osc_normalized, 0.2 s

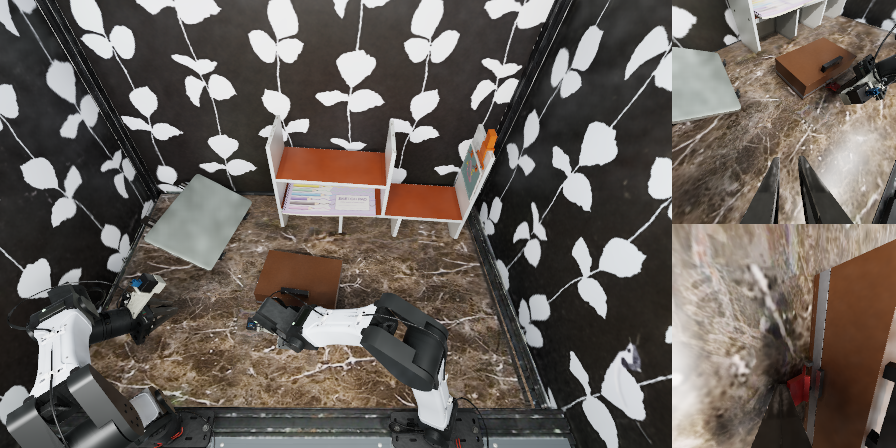R 245 45 18, 51 18 -84, 86 -11 50, 0. L 223 317 148, 57 -58 -58, -70 -71 2, 21. Camera -131 -64 882, 65 -1 -76, 0 -100 2

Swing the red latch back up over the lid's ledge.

[0.008, -0.001, 0.007, 0.007, 0.006, 0.001, 1.00, 0.000, 0.000, 0.000, 0.000, 0.000, 0.000, 0.58]
